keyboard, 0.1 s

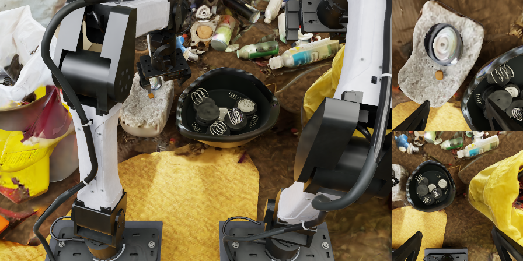R 217 393 522, 1 88 47, 100 -1 1, 92. L -77 625 636, -5 98 17, 95 0 32, 74. Camera 754, 0 79 62, 100 -1 0

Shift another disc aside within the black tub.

L> d14 s6 k1 q1
